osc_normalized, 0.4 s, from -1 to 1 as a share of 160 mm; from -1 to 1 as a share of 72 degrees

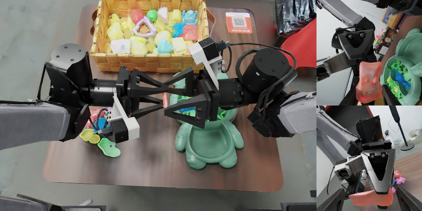R 237 60 167, -9 100 1, 86 8 -50, 82. L 247 73 153, -5 -100 -8, -37 9 -93, 39. Camera 39 81 573, 41 0 -91, -1 -100 0

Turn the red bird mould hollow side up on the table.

[0.000, 0.000, 0.000, 0.000, 0.000, 0.000, -0.55, -0.004, -0.003, 0.001, 0.001, 0.000, 0.000, 0.22]
